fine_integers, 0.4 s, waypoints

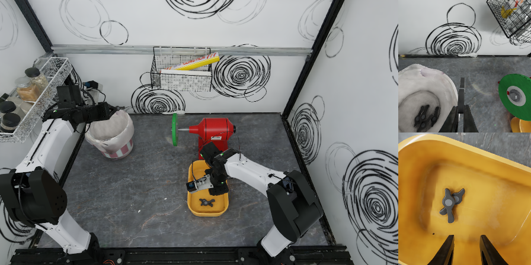R 239 -115 84, 4 17 -98, 96 26 8, 32. L 488 283 291, 75 -37 -55, -21 -92 33, 8. Camera -133 -55 883, 64 -1 -76, -1 -100 1
23921,-11543,8404,-18436,-24364,-2492,3237,48843,28262,29149,24621,-645,11998,774

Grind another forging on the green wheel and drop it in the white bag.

22139,-12935,7727,-18032,-24386,-1107,3348,49773,31325,24579,26724,649,10369,0
